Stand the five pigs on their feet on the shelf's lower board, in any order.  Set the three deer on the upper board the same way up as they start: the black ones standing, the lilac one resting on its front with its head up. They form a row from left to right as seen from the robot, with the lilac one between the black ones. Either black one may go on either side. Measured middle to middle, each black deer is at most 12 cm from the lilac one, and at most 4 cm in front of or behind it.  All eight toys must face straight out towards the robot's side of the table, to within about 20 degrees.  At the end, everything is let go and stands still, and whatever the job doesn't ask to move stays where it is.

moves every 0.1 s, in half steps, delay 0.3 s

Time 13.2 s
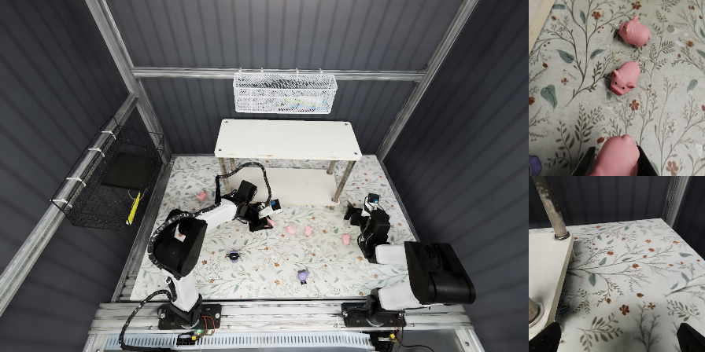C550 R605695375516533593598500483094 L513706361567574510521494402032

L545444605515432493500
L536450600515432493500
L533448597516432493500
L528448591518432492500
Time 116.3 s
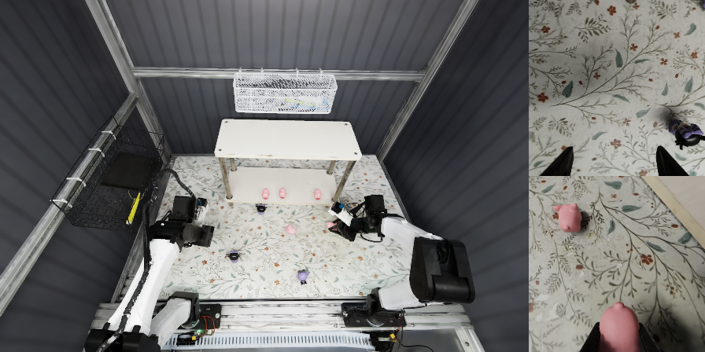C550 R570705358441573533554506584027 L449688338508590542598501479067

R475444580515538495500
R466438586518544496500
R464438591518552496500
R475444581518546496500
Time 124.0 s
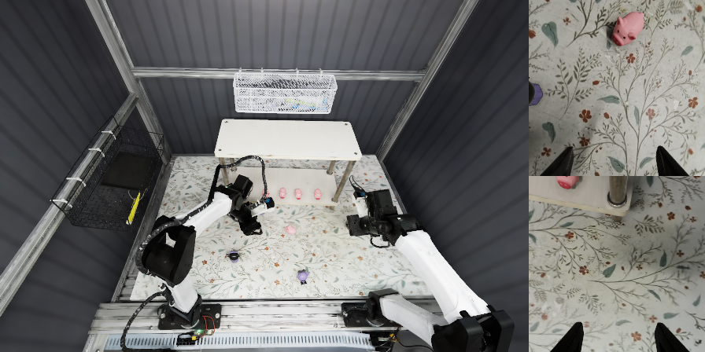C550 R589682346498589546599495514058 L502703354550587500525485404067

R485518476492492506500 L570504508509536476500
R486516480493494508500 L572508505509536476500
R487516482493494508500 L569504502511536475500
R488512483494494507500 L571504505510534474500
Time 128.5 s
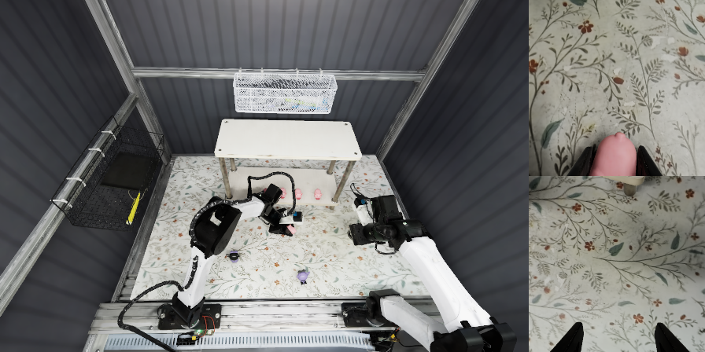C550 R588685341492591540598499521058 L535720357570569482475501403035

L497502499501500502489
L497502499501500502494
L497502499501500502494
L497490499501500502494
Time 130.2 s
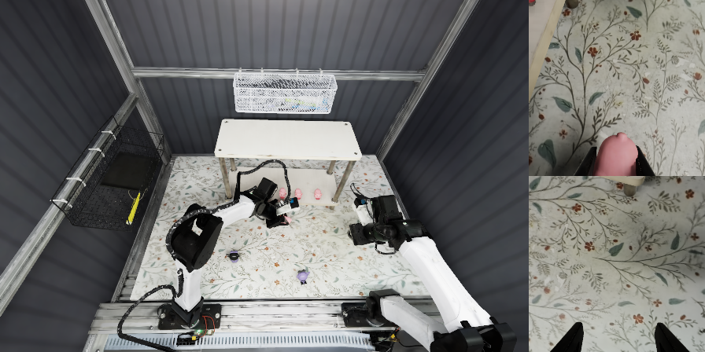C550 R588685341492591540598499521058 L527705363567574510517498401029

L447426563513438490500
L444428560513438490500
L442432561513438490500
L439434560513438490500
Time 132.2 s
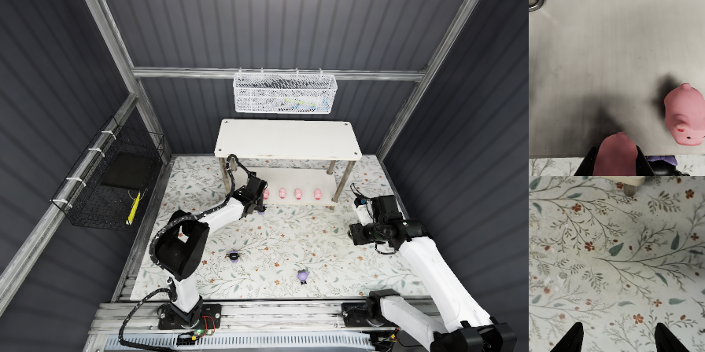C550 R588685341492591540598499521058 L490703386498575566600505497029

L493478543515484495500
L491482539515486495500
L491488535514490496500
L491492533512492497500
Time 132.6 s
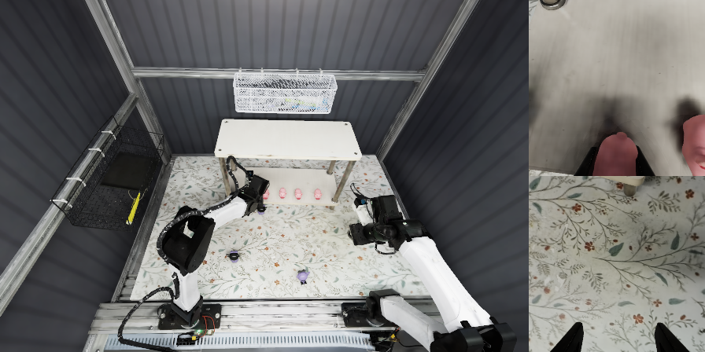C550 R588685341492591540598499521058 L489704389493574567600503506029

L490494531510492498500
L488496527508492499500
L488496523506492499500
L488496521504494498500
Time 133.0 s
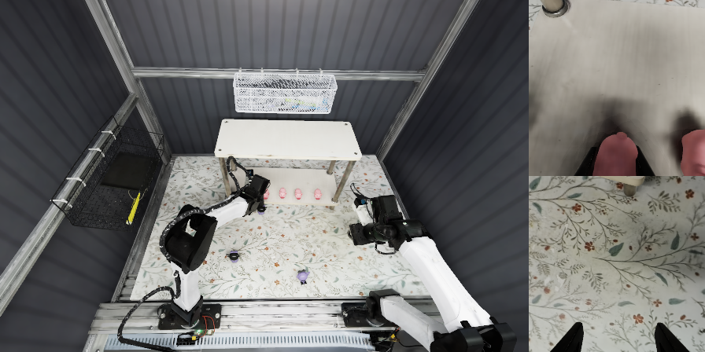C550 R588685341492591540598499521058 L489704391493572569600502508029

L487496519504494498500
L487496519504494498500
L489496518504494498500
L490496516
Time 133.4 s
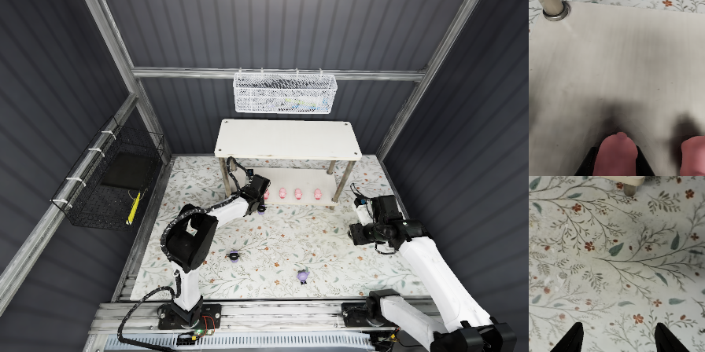C550 R588685341492591540598499521058 L489704392493571570600502509029

L493496510
L495496504
L499496503
L499496503
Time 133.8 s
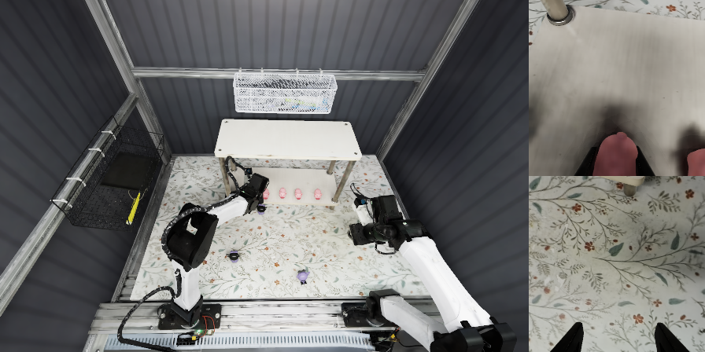C550 R588685341492591540598499521058 L488704394492570571599501511029

L499496503
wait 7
L500496500500500500529
L500498500500500500529
L502496499500500500517
hold
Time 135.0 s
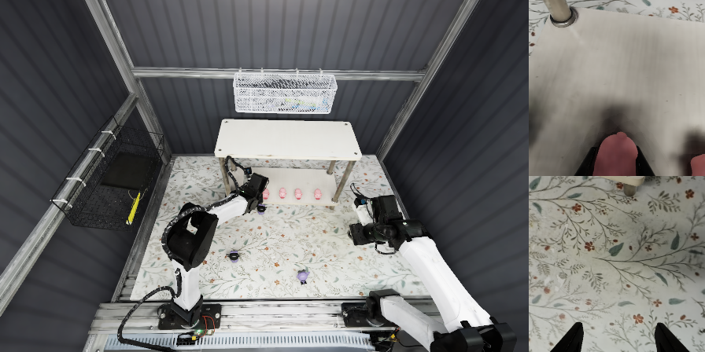C550 R588685341492591540598499521058 L488704394491570571599501511040

L503496501
hold
L503494492
L504490480
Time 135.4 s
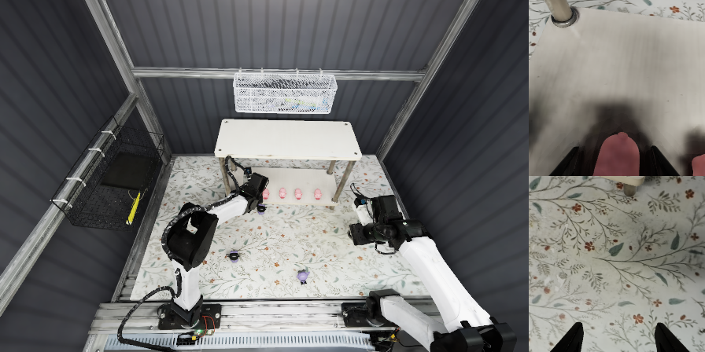C550 R588685341492591540598499521058 L488704394491570570599501512057

L506480464
L505468447
L510454425
L513444413504504498500
L511444407
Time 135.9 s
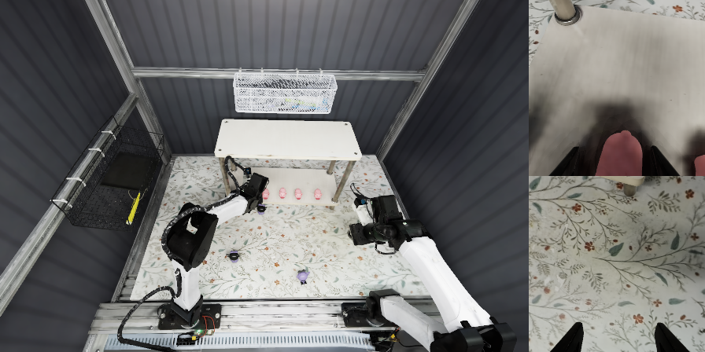C550 R588685341492591540598499521058 L487704392489571570599502513057

L503462424
L510498434507512501500
L517528440512522501500
L521536449513526501500
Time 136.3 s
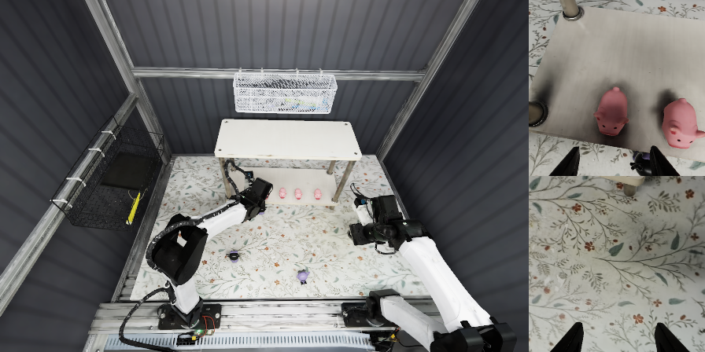C550 R588685341492591540598499521058 L491694381493569572599500510057

L533516467521528497500
L542494486525528493500
L543488487525528493500
L538488487523526492500
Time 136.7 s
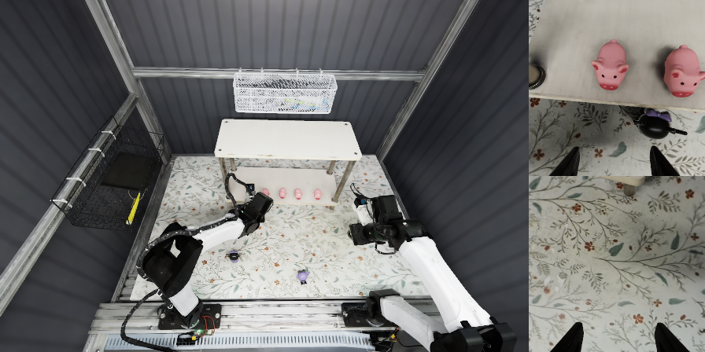C550 R588685341492591540598499521058 L491703371496569573600503502057

L533486490519522494500
L528484489516520493519
L530484489516520493519
L529488487515520493510
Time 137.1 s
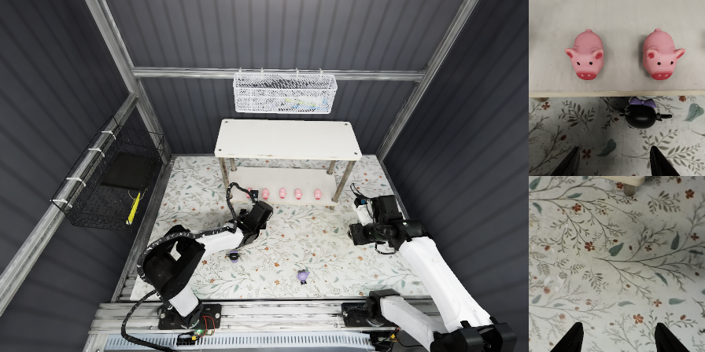C550 R588685341492591540598499521058 L494705370503563578600503493057

L530490484513520494500
L530488484513520494500
L525488487510516493500
L519488489508514494500
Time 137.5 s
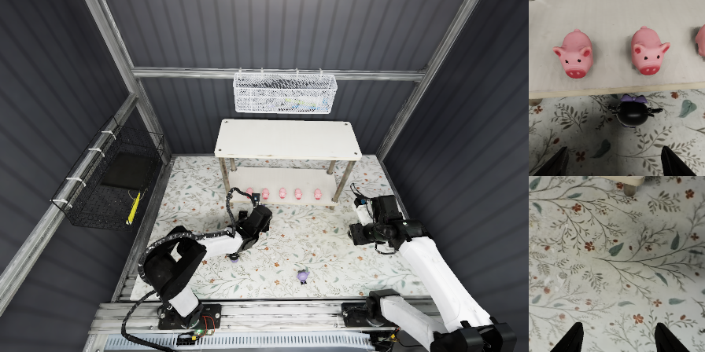C550 R588685341492591540598499521058 L496706369508559580599503488075

L518486492506512495500
L516488491505512496500
L515490489505510496500
L515490489505510496500
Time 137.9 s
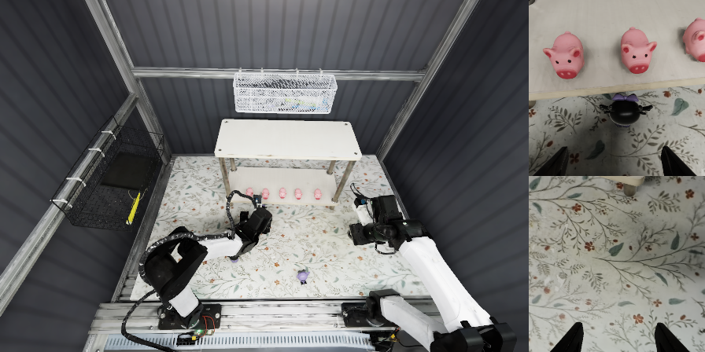C550 R588685341492591540598499521058 L497705369510557582599503485075

L513490490503508497500
L509488496503506497500
L504492498
hold
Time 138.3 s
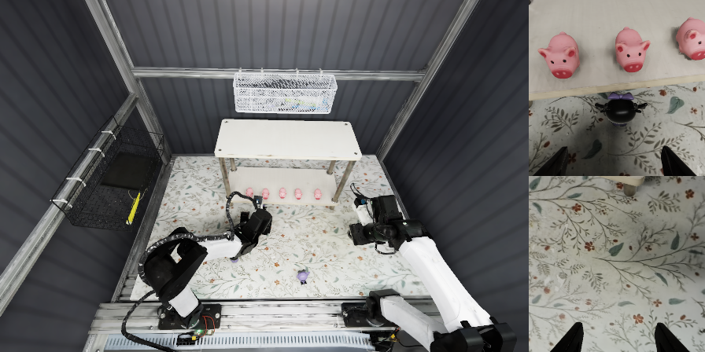C550 R588685341492591540598499521058 L499705368513556582598502482075

L499504498
hold
hold
hold
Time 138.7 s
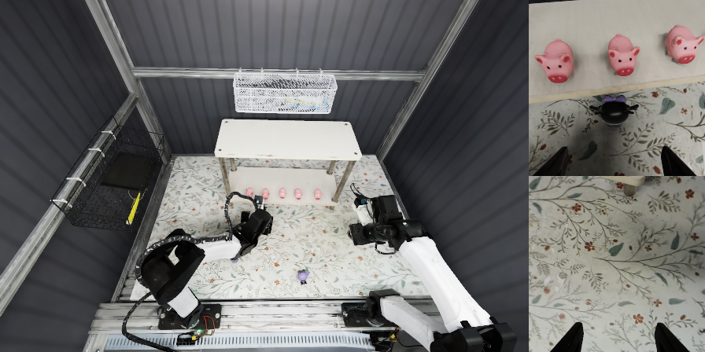C550 R588685341492591540598499521058 L499704368515555582598501481075

L500514511
L503526521
L506542537
L508556547498498501500
L507550554
L512534560505496496500
L513520553506498495500
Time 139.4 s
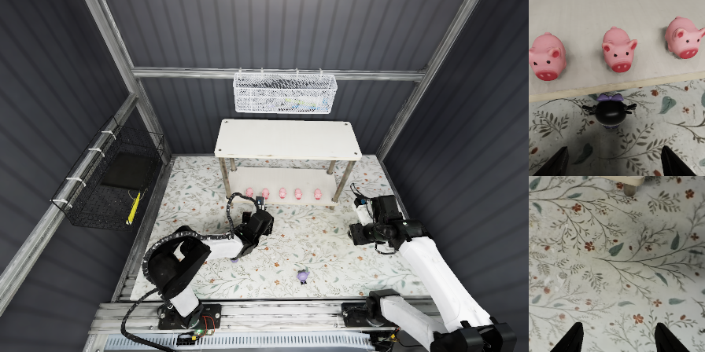C550 R588685341492591540598499521058 L500710369515557581598503480075

L512514547506498495500
L508508536
L504506529
L502502523501498497495
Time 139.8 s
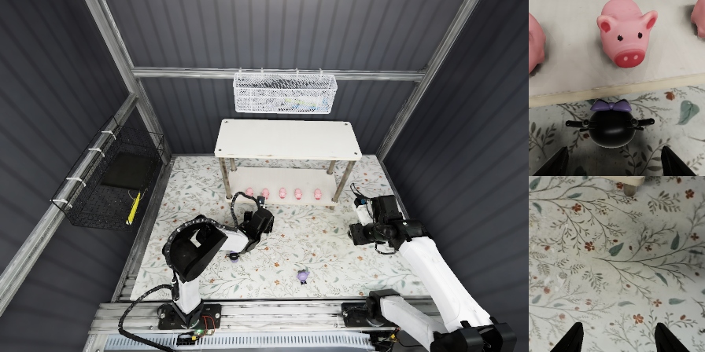C550 R588685341492591540598499521058 L501716375515557581598502481075

L500504520502498499495
L499504518500498500494
L498506516500498500494
L498506516500498500494
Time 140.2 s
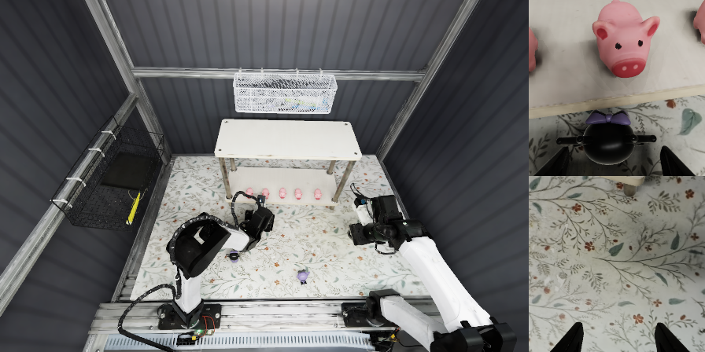C550 R588685341492591540598499521058 L502716377515555582598501481071

L498506516500498500494
L499504512500498500494
L499502507500500500494
L502500504500500500494
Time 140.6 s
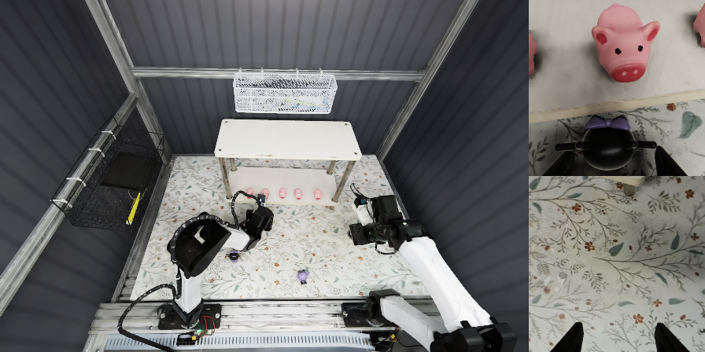C550 R588685341492591540598499521058 L502717378515555582598501481063

L501500502500500500494
L500500500500500500494
L499502498500500500494
L499502498500500500494
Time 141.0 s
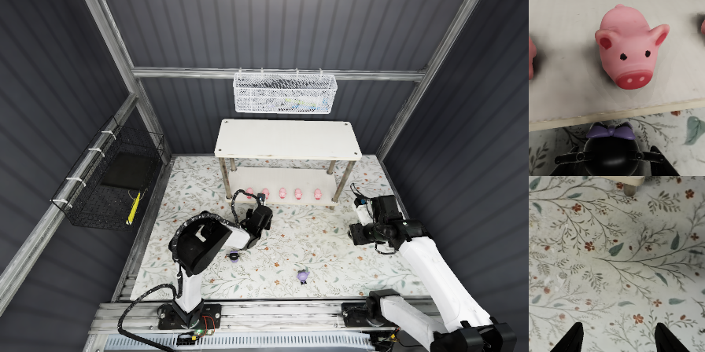C550 R588685341492591540598499521058 L502717379515555582598501481054

L499502498500500500494
L499502498500500500494
L499502498500500500494
L499504498498500501494
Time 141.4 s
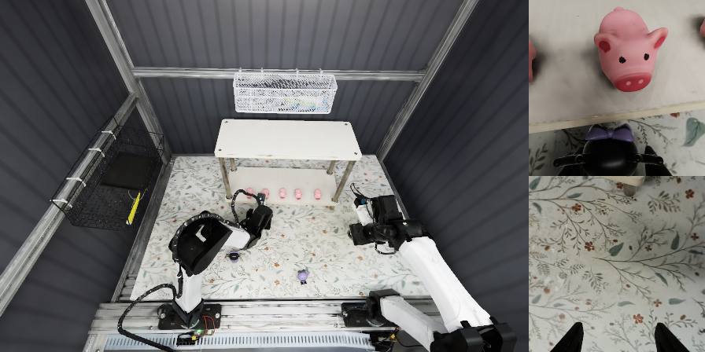C550 R588685341492591540598499521058 L502717379515555582598501481046

L499504498498500501494
L499504498498500501494
L499502498498500501494
L499504498498500501494
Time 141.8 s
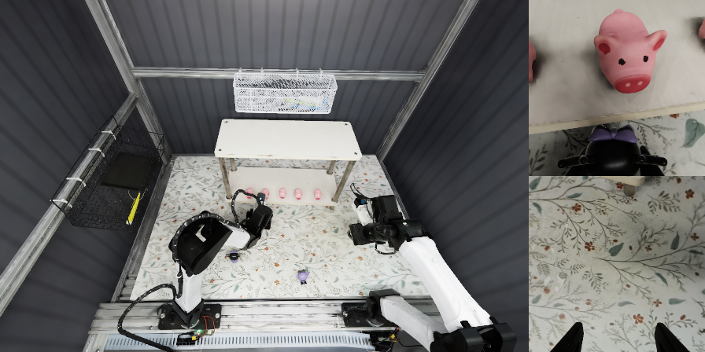C550 R588685341492591540598499521058 L502717379515555582598501481038

L499504498498500501495
L499502498498500501507
hold
hold
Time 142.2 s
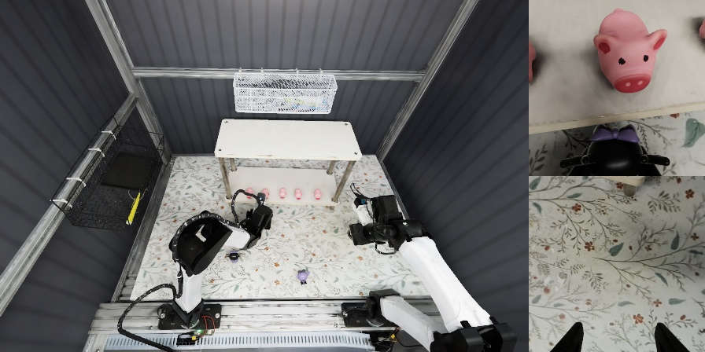C550 R588685341492591540598499521058 L502717379515555582598501481036

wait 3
L499494492
L499486483
L509472472498506501500
L520460462500510500500
L548456461502524499500
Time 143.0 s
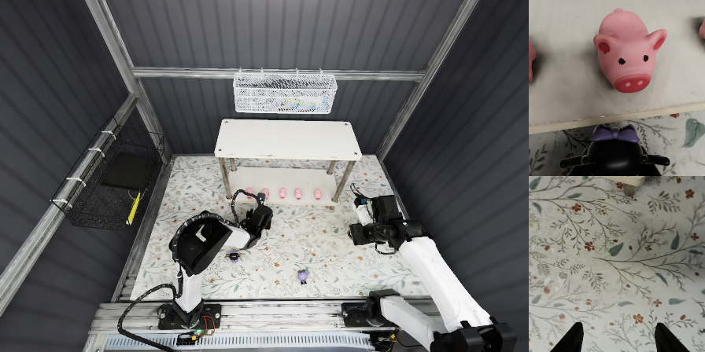C550 R588685341492591540598499521058 L502717379515555582598501481036

L575460462503534497500
L568470471504534498500
L578470478505538498500
L592462485508542494500
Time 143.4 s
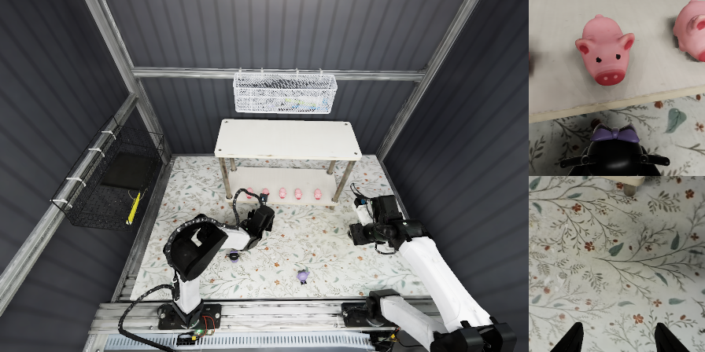C550 R588685341492591540598499521058 L506714374521557579596502473036

L585460490508538494500
L594470488506542495500
L595482486505546498500
L579488486504538498500
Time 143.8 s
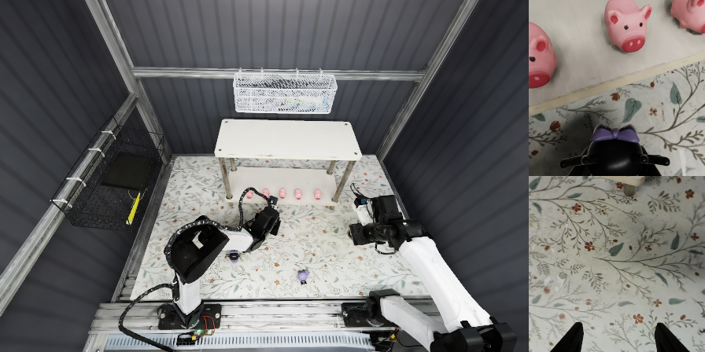C550 R588685341492591540598499521058 L517711372535557574590501457036

L585486484505544498500
L594482484505548498500
L580480488507540497500
L585482484507544497500
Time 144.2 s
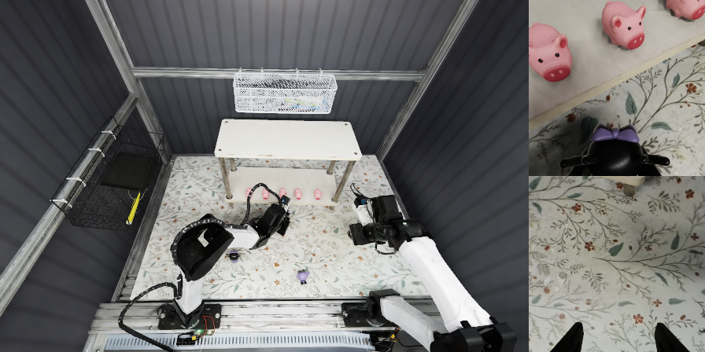C550 R588685341492591540598499521058 L528711371548558566581500441036

L587484478505550498500
L599486477505556496500
L601484472505560496500
L598486464505562496500
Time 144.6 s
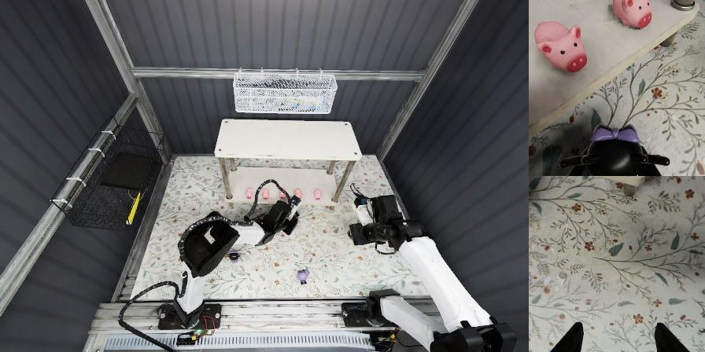C550 R588685341492591540598499521058 L539711370560558555568500426036

L596488459505564496500
L589490455505564496500
L583492451505564496500
L575492448505562496500
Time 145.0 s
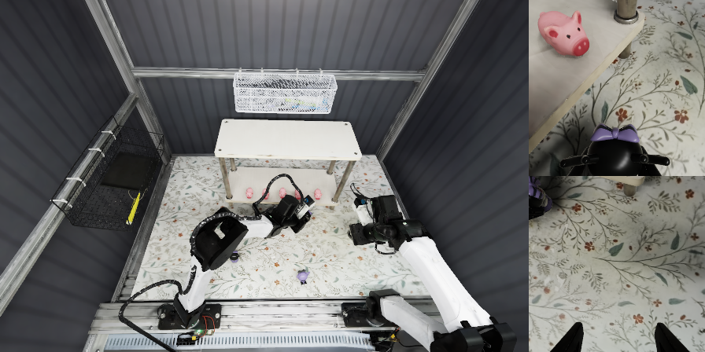C550 R588685341492591540598499521058 L553711369573557538546500411036

L570492446505560496500
L564494447503558497500
L556496448503552497500
L541498455501540497500
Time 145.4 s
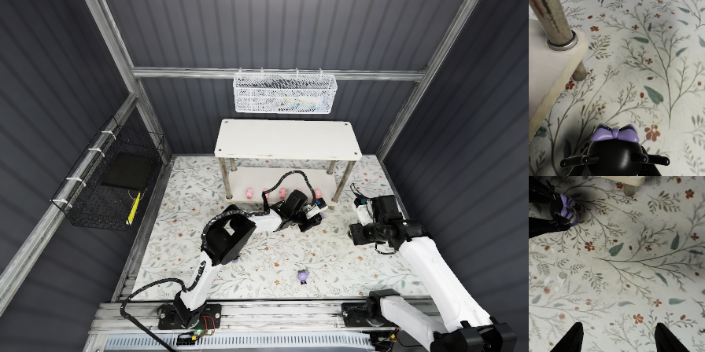C550 R588685341492591540598499521058 L564711365581557517521500402036

L529506458501534497500
L526510464501528497500
L526510471502524495500
L523504474502520495500
